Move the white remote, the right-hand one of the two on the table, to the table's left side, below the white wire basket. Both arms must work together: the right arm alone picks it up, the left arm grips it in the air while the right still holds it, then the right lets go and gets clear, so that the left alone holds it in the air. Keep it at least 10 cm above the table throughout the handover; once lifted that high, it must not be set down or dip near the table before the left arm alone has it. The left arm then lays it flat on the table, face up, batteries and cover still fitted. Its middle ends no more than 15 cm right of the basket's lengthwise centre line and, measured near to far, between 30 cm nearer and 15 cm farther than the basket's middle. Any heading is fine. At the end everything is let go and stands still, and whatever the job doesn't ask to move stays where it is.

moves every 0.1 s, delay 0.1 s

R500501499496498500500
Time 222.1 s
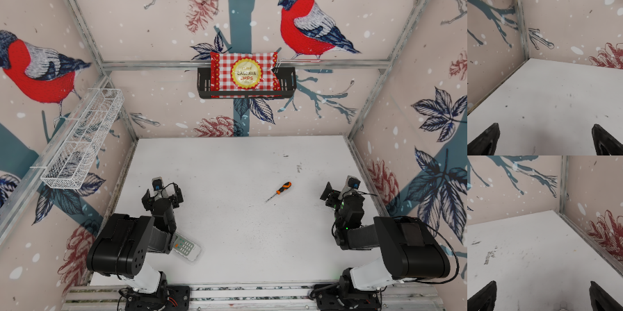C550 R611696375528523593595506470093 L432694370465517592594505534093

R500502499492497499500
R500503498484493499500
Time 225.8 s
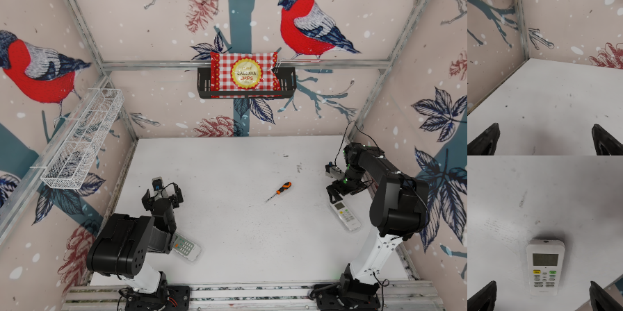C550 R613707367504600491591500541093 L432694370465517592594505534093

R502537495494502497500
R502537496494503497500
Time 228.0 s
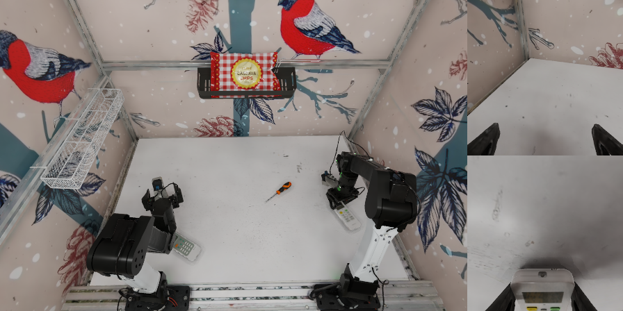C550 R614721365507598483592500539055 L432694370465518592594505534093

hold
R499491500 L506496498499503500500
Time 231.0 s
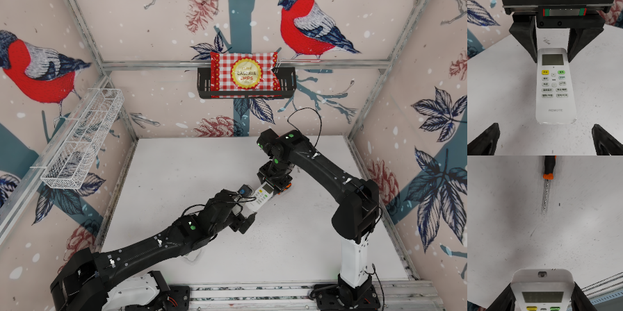C550 R536683363486599499569509428054 L515677344557550565569513429093

R497496503 L503493500
R498498501 L501498500
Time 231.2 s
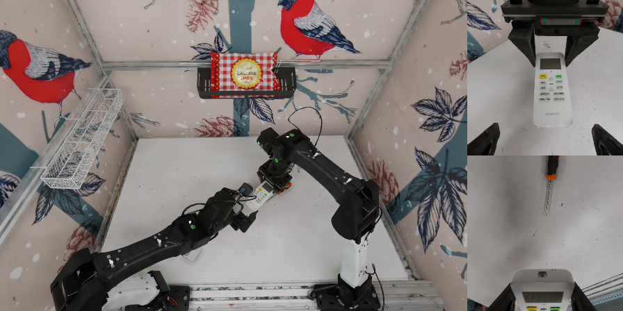C550 R536683363486599500569510428054 L515675345558549565569513429093

R499498501 L501499500
hold
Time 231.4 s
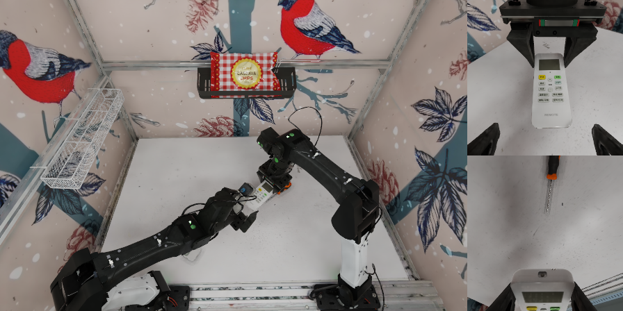C550 R536683363485599500569510428054 L516675344558549565569513429093

hold
hold
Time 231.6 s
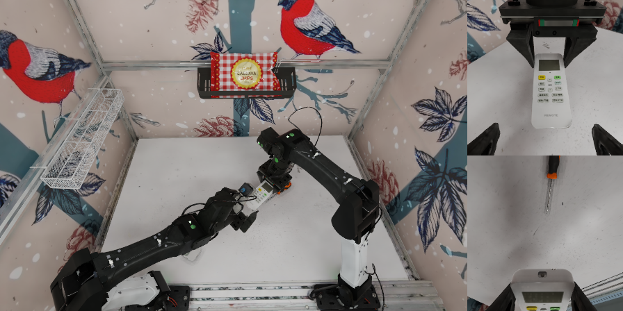C550 R536683363485599500569510428054 L516675344558549565569513429093

L503503502
L507507505
L516513513500500498500
L524516520501500496500
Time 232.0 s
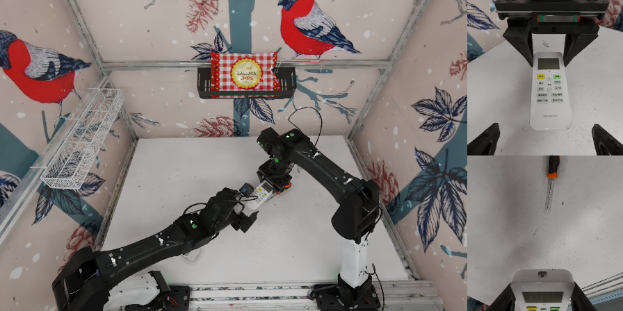C550 R536682363485599500569511428054 L517677345558550564569513428093

L528511524501500495500
L528503525502499494500
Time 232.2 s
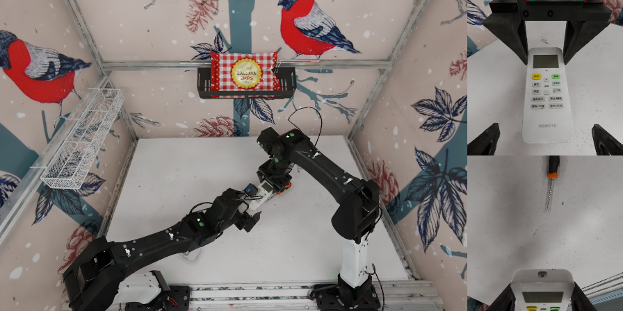C550 R536682363485599500569511428054 L520682347557552563568513428093

L523493521503499493500
L517490518504499493500
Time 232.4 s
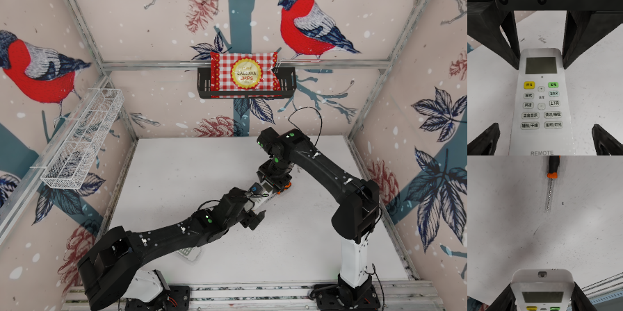C550 R536682363485599500569511428054 L524684351558552563568512427093

L508492511503499495500
L503494508502499496500
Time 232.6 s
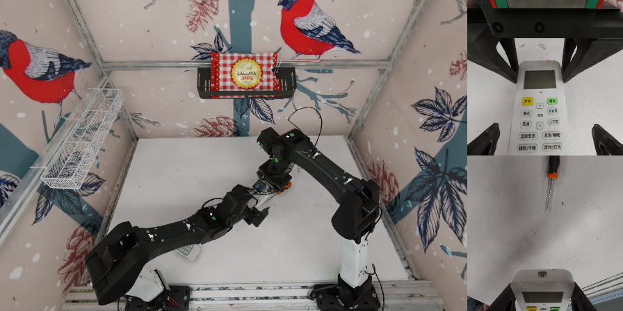C550 R536682363485599500569511428054 L527683353559550563568512427093

L501496506501498497500
L500496505501498497500
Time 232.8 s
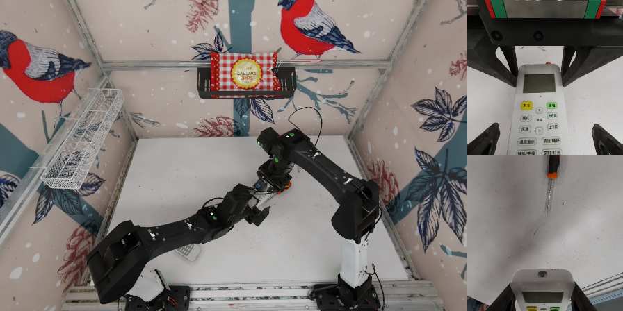C550 R536682363485599500569511428054 L528683353560549564568512427093

L499497505500498498460
L499498505500498498460
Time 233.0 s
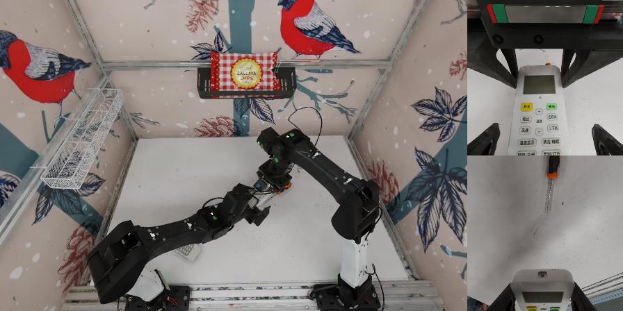C550 R536682363485599500569511428054 L528682353560549564568512427084

L499498505500498498460
R499499502 L501499502500500498460
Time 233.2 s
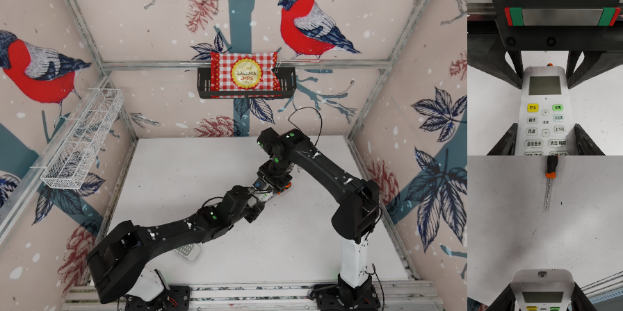C550 R536683363485599499569510429054 L527682354559548565569512428055

R499499502 L501499502500500498460
R499499501 L501499501500500499460
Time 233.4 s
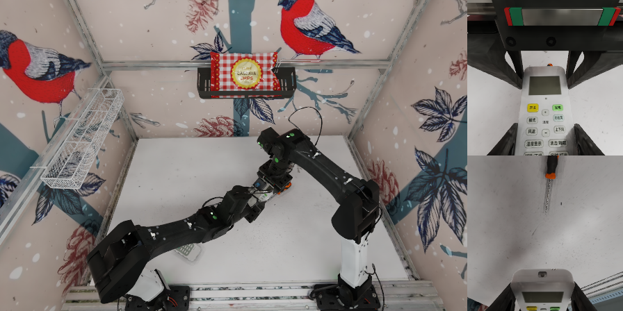C550 R536683363486599500569510429054 L527682354559548565568512428055

R498499501 L500498501500500499460
R498500501
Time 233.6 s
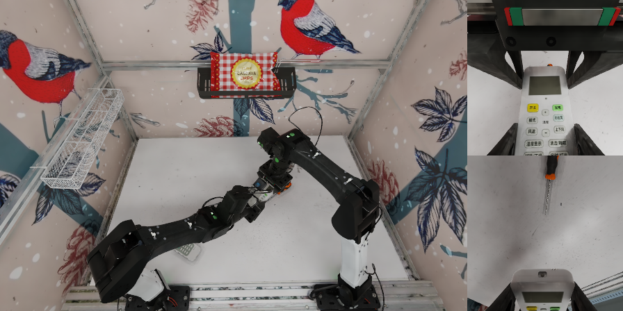C550 R536683363486599500569510428054 L527682354560548564568512428055

R498500501
R498500501
R498499501
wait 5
R499500501501500500539
R499500501501500500539
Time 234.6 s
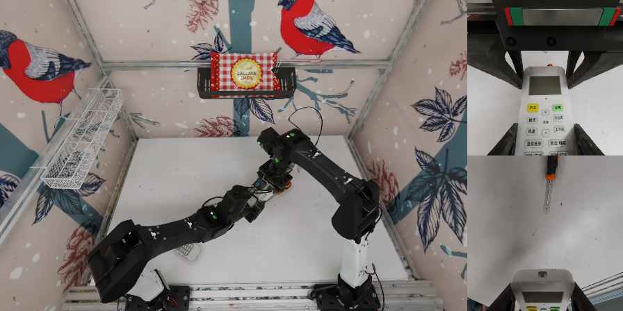C550 R536683363485599500569510428057 L527682354560548564568512428055

R499500500500500500533
R504501497
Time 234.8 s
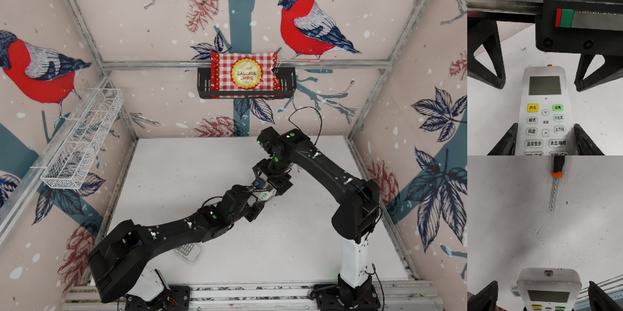C550 R534682364482598501569513429091 L527682354560548564569509429055

R506501495498500497500
R506501495498500497500
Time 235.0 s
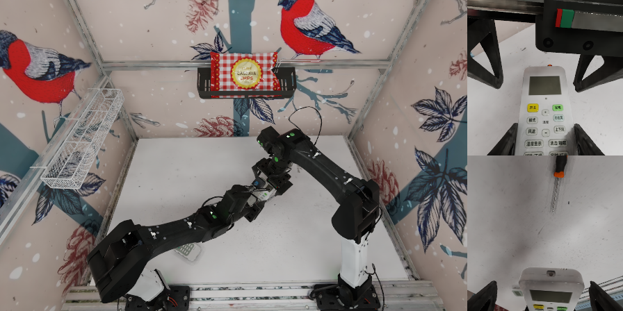C550 R534682364482598502569514429092 L527682354560548564569509429055

R506501495498500497500
R510498501499500497500
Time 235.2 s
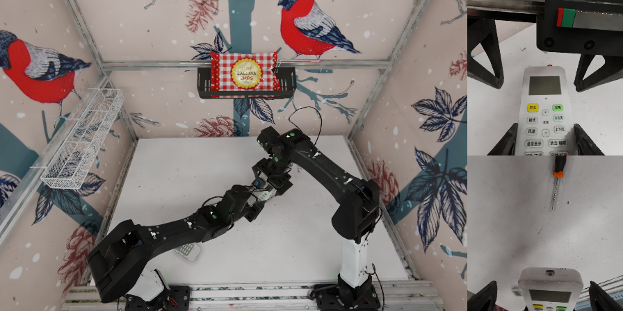C550 R534682364482598501569513429092 L527682354560548564569509429055

R515495507
R531490516502497494500
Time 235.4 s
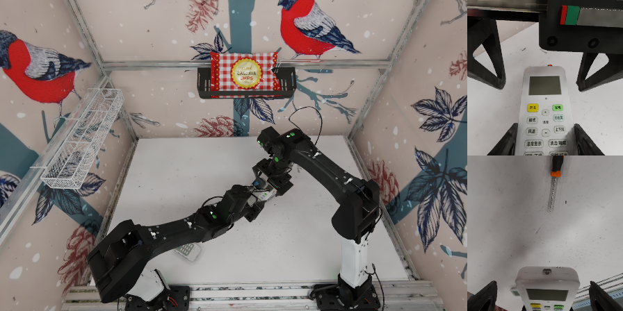C550 R535681364483599501569512429092 L527682354560548564569510428055

R546490520503494490500
R561494520505490484500 L490499502
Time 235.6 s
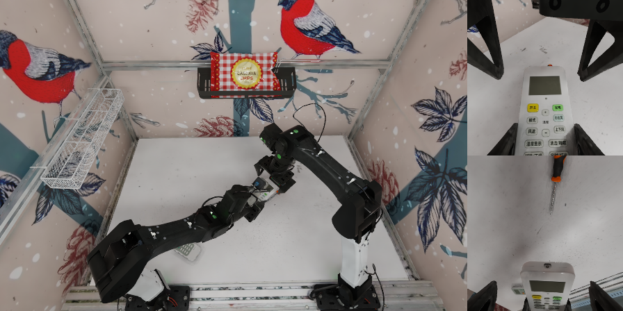C550 R538678366483599503569514429092 L527682354560548564569511428055

R567499514505487479500 L479499504
R564502508506485479500 L457499507499494499490
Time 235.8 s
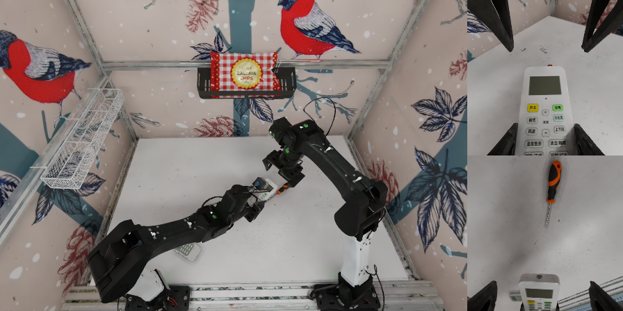C550 R547676370489599506572512431092 L527682355560547565569511428055

R560500503506485480500 L438502508498489499490
R548498502506487484500 L427507508496484500490
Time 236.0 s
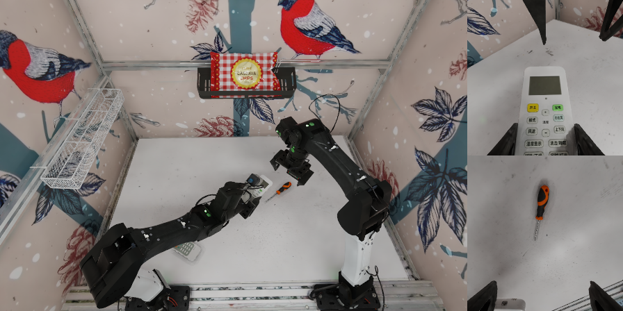C550 R556677371498600507577506436092 L520679357558545568572511431055

R536498505506490487500 L425511507494482501490
R522502506504493491500 L424516507493481501490
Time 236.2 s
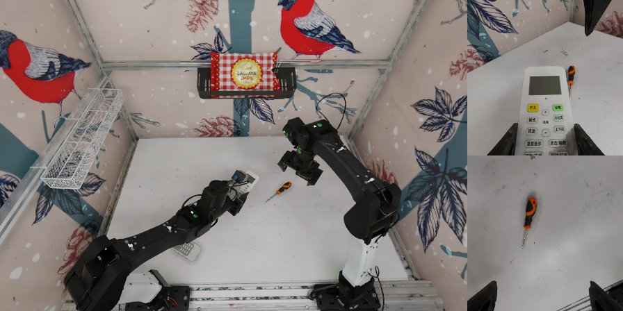C550 R562675370504599510581502441092 L508677360552543574578511438055

R514504505502496494500 L423520506491480501490
R510505505501498496500 L423523505490480501490
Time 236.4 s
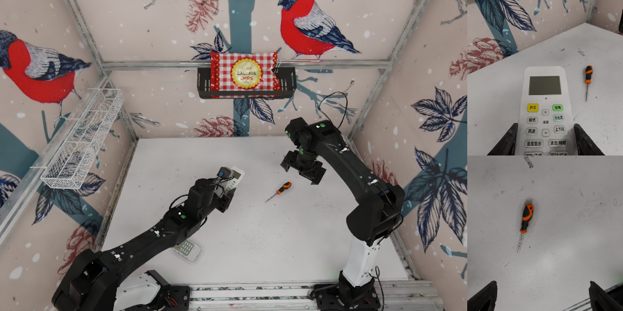C550 R565675370507599512583501444092 L496676362544543579585510448055

R508504504501499497500 L425523504490480500490
R508504504501499497500 L427524503490481500490
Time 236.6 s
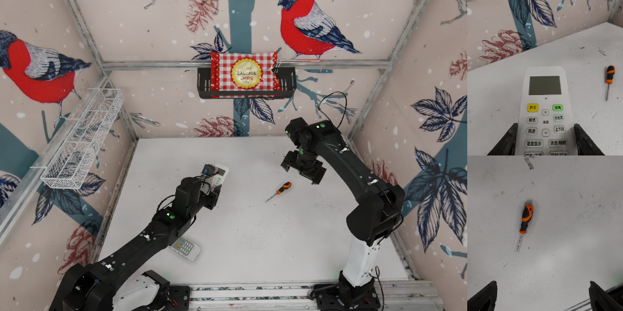C550 R565675371508599512583500445092 L483676365534543584591509459055

R508504504 L428526503490481499490
R506503503 L429527503490481498490
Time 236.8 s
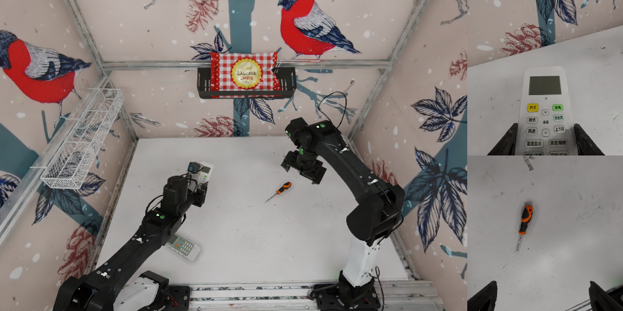C550 R566675371509599512583500445092 L470676367523544587595508470055

R504502502 L430527503490482498490
L432528503491482498490
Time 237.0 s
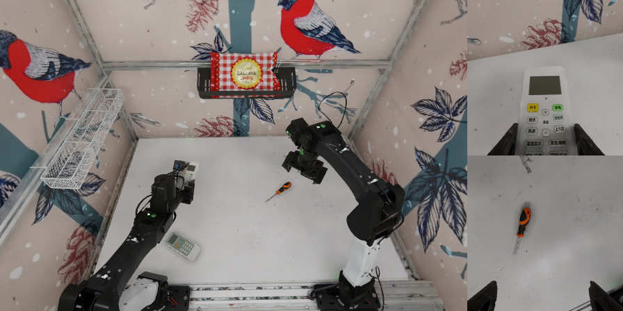C550 R567676372510599513584499445092 L457677368513546588598507482055

L434530504491483497490
L435533505492483497490
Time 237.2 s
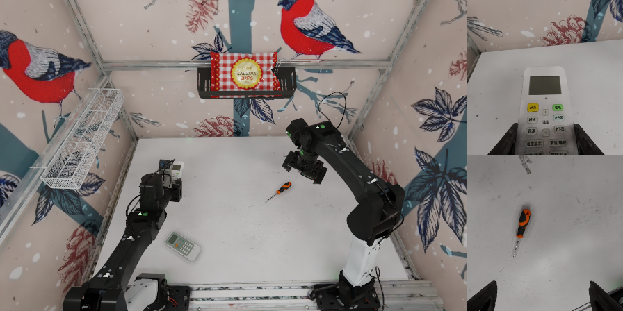C550 R567676372510599513584498445092 L445679369502548588600505495055

L435531508494483497490
L437529510496483497490
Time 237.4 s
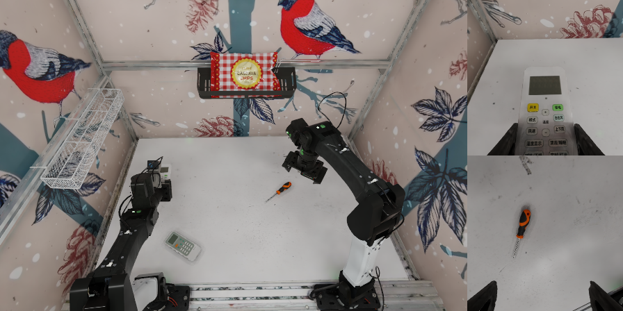C550 R567676372510599513584499445092 L433684370493552585600504506055

L439528511497483498490
L444528512500486498490
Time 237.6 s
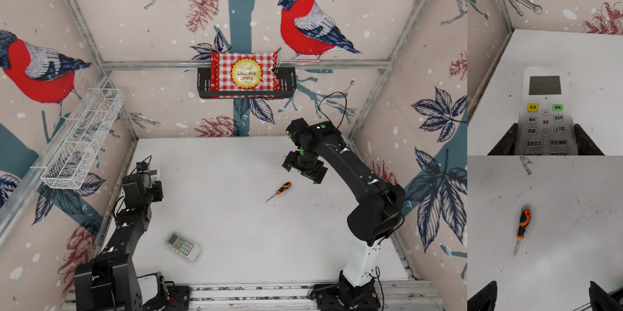C550 R567676372510599513584499445092 L422690371484556582599503516055

L447527514502489499490
L456530512503494499490
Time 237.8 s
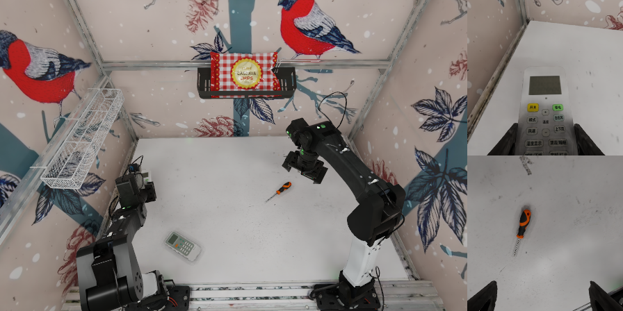C550 R567676372510599513584499445092 L413695372478558579597503525055

L464532512503499500490
L475531510504502500490
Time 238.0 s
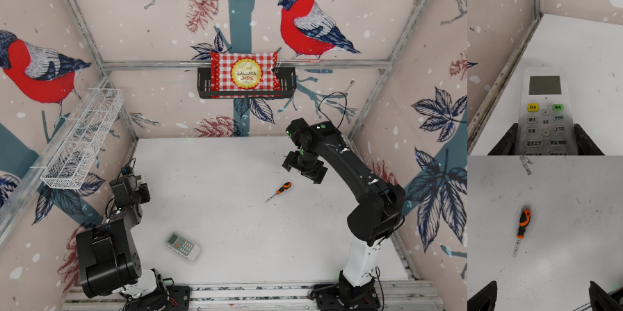C550 R567676372510599513584499445092 L405702373474559577595503530055

L483531509504503501490
L490528507504503501490
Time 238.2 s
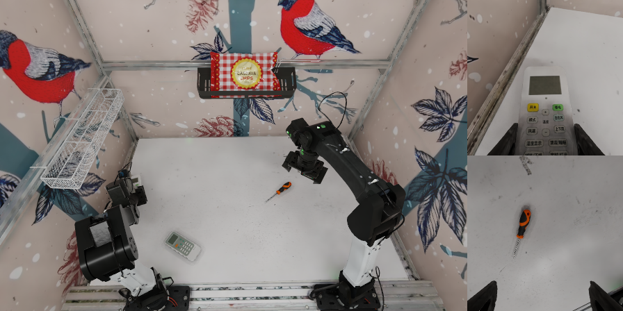C550 R567676372510599513584499445092 L400708374474558577595502531055

L495528505504503501490
L498526501503502500490
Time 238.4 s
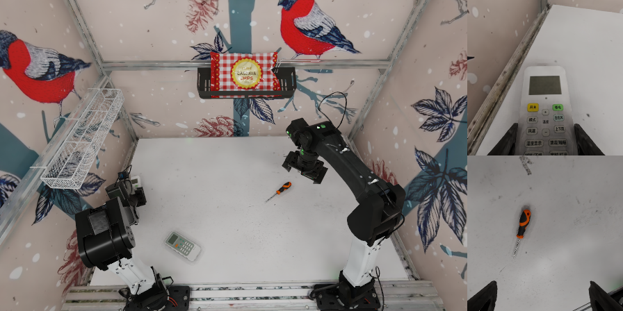C550 R567676372510599513584499445092 L398712376474557578595503530055

L501525498
L503521495
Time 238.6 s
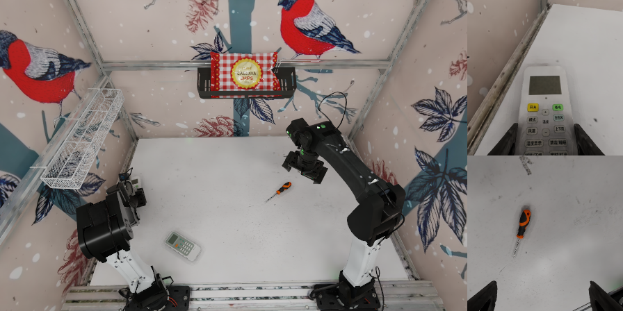C550 R567676372510599513584499445092 L397715377474555579596503529055

L503518494
L504515492
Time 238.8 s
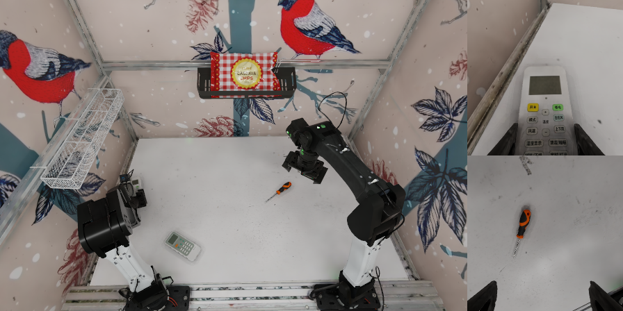C550 R567676372510599513584499445092 L397716377474554580596504529055

L504514491498501497490
L505514490497501497490
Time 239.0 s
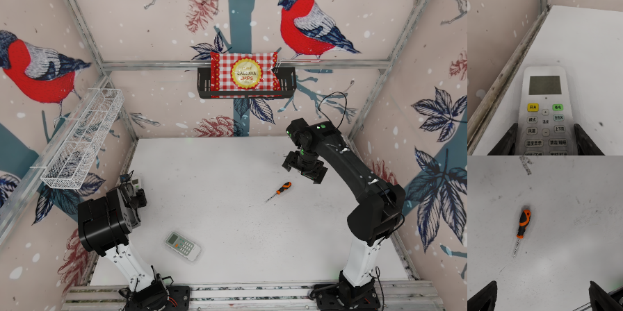C550 R567676372510599513584499445092 L397716378473553581596504529055

L506515490497501497490
L506516490497501497490
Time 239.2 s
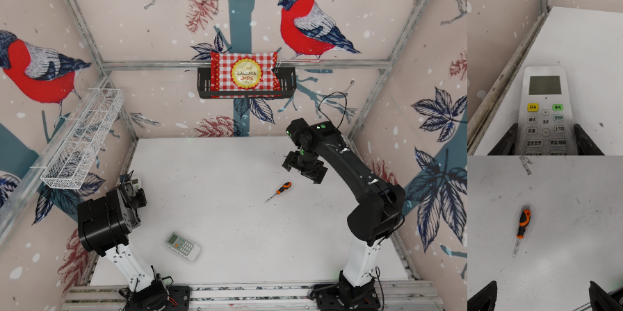C550 R567676372510599513584499445092 L396716378473552581596504529055

L506516490497501496490
L505515491496501496490
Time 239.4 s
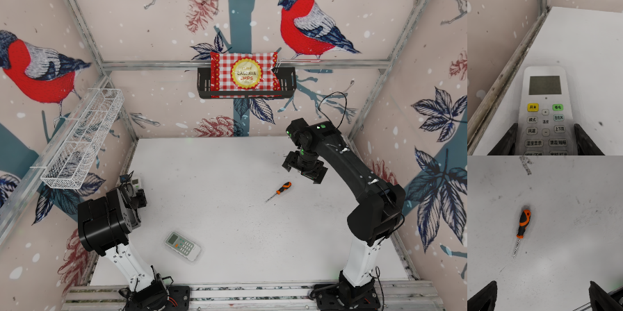C550 R567676372510599513584499445092 L397717377474553581596504529055

L503509494498500498490
L502504497
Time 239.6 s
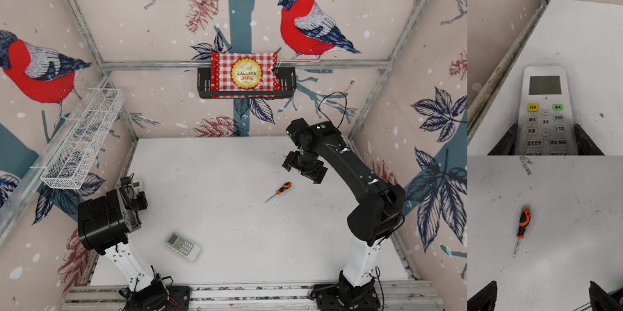C550 R567676372510599513584499445092 L397719376475554580596502528055

L502504497
L502504498
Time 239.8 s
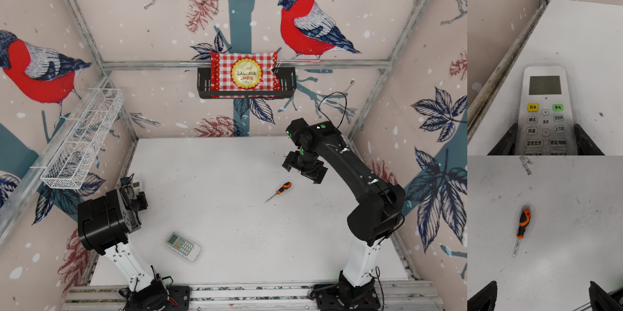C550 R567676372510599513584499445092 L398719376475554580596502528055

L501504498
L501504498
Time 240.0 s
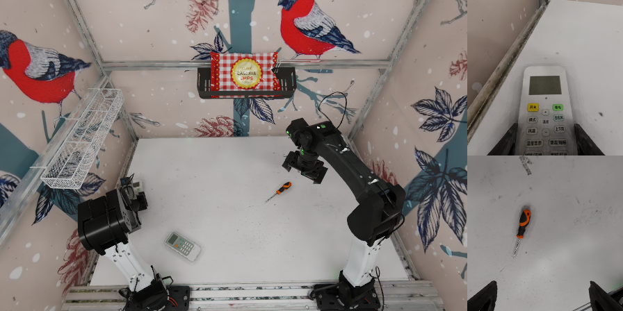C550 R567676372510599513584499445092 L398719376475554580596502528055

L501504498
L501503498
L501504498
L501503498
L501503498
L501503498
L501503498498500499540
L501503498498500499540
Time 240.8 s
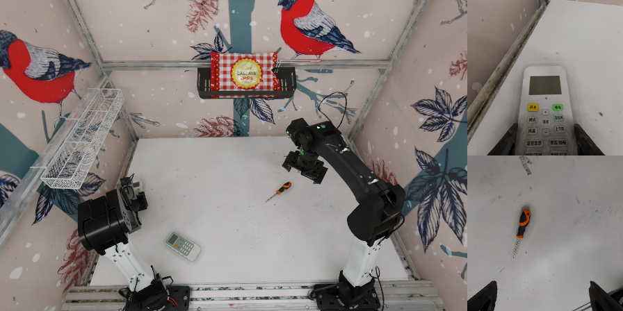C550 R567676372510599513584499445092 L398719376475554580596502528058

L501503499498500499533
hold
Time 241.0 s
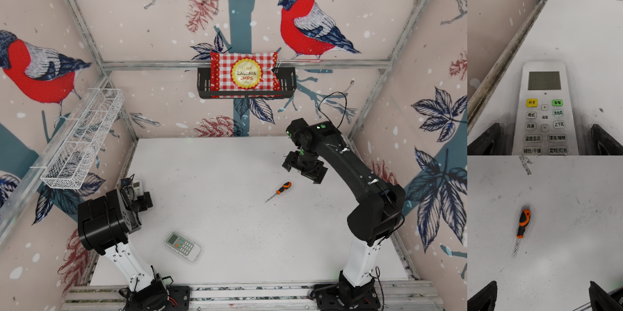C550 R567676372510599513584499445092 L398720375476556579596502528092

L499498502
L499497502
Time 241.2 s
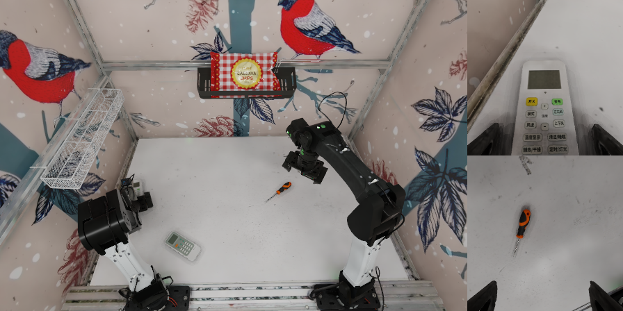C550 R567676372510599513584499445092 L398720375476556579596502528093

L499498502
L499491501
L499484501
L501467494
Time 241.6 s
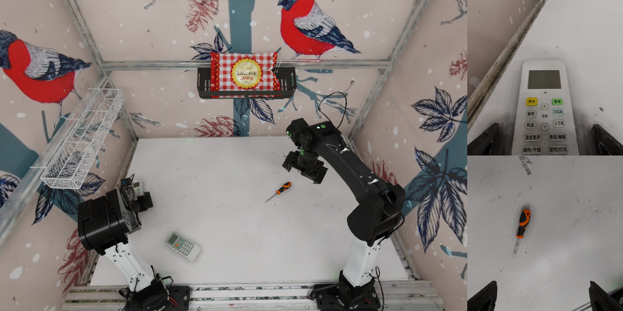C550 R567676372510599513584499445092 L398720375476557579596501528093

L502450490
L503441486504500502500
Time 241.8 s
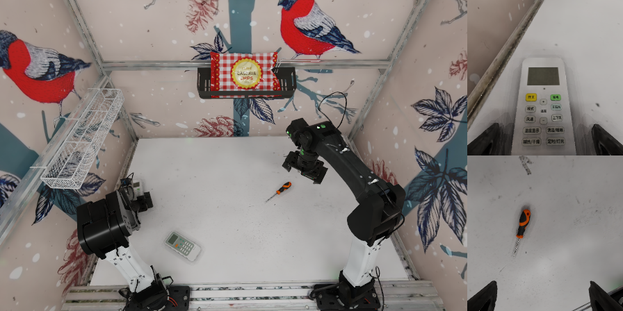C550 R567676372510599513584499445092 L399717373476558578596501528093

L504447482503500502500
L504469481
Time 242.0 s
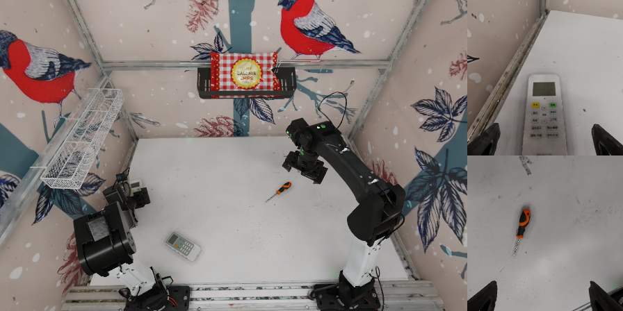C550 R567676372510599513584499445092 L399706372475554580596502529093

L505484483497501499500
L504495489497501499500
